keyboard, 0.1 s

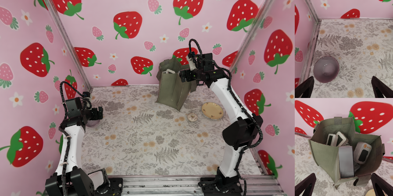R 228 552 660, -20 57 79, 96 -6 29, 95. L -322 656 472, 0 65 76, 100 0 0, 95. Camera 886, -2 76 65, 100 2 0

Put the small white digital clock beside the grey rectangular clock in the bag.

R> d1 r1 s2
